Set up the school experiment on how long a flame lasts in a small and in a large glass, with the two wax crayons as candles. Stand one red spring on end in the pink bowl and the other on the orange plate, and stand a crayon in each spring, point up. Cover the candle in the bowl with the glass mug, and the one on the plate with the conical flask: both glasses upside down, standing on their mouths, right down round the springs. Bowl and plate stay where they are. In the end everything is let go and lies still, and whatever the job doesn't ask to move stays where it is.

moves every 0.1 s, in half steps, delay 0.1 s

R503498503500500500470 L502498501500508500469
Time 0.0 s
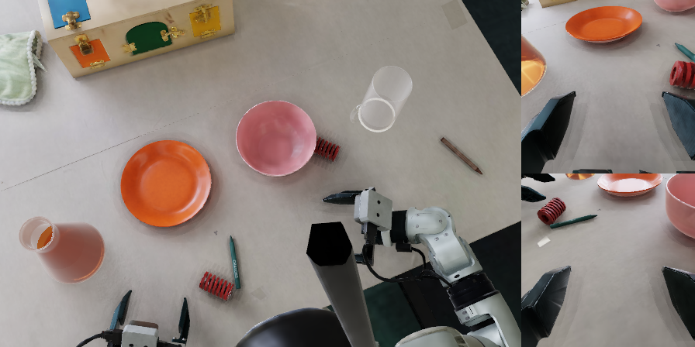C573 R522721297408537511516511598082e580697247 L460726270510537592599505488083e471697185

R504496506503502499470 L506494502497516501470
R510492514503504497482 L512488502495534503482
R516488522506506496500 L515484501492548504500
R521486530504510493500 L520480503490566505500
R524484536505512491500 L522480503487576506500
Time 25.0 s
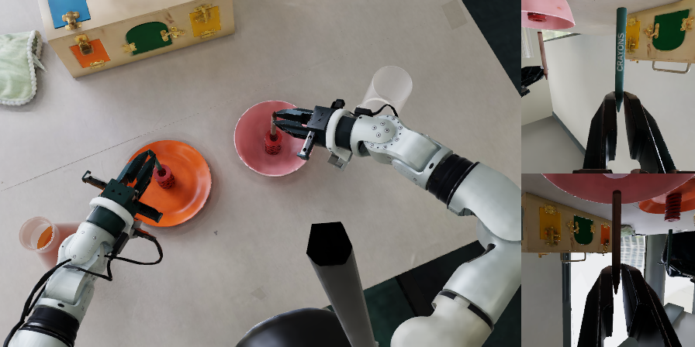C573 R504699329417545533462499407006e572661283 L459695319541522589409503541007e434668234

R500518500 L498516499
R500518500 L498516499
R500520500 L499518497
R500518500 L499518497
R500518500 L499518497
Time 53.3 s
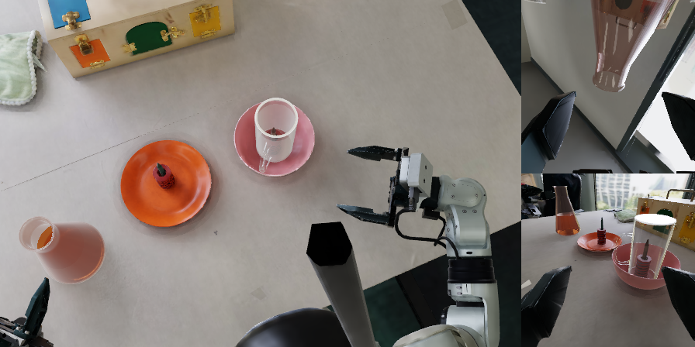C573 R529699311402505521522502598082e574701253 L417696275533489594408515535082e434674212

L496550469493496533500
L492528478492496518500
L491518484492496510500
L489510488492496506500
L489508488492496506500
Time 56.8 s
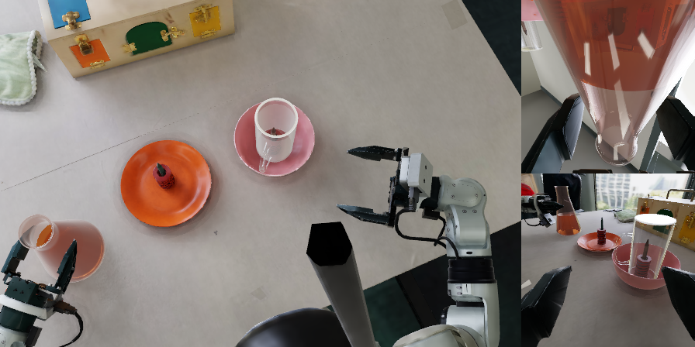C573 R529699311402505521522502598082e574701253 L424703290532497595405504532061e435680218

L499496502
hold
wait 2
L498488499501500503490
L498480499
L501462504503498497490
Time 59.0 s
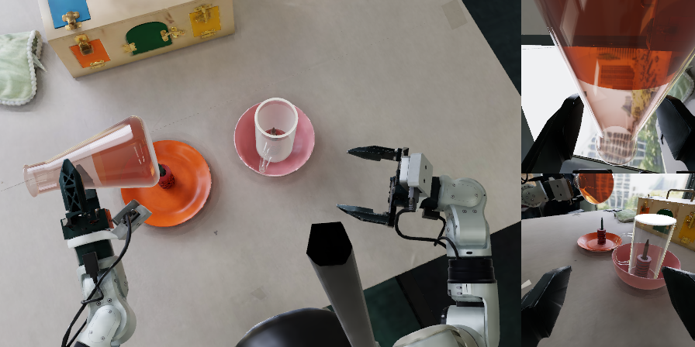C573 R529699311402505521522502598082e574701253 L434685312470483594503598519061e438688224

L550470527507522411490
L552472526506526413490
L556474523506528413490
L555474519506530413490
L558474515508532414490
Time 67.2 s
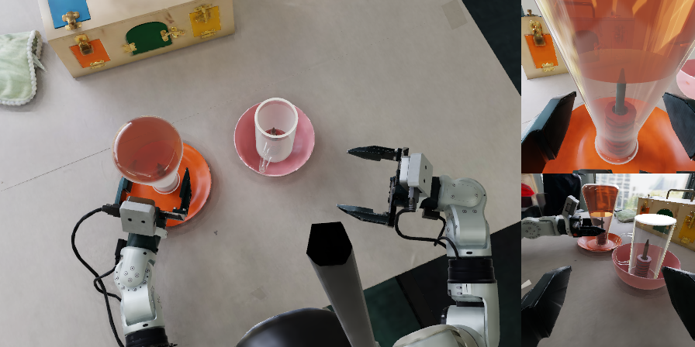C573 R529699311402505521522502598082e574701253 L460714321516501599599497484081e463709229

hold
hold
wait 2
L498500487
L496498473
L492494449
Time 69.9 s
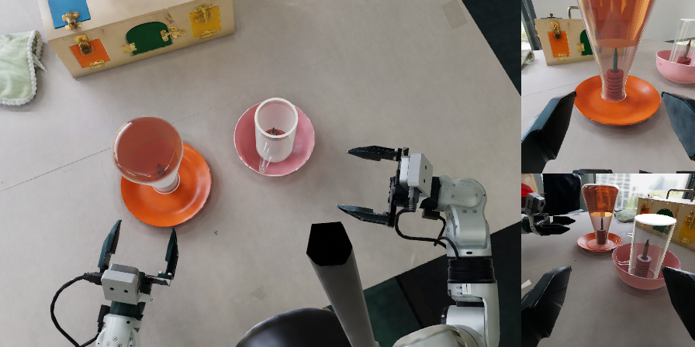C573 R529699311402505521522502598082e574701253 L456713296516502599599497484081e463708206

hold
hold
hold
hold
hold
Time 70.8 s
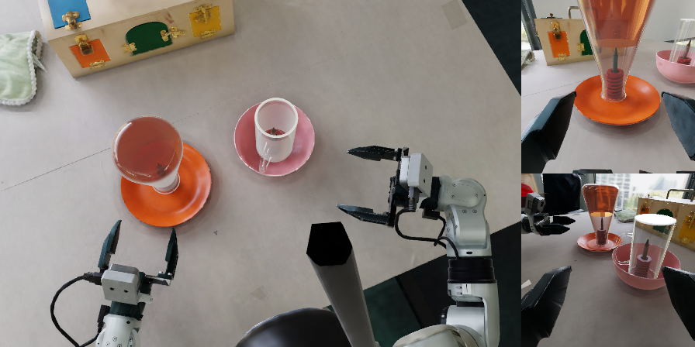C573 R529699311402505521522502598082e574701253 L456713296516502599599497484081e463708205

done
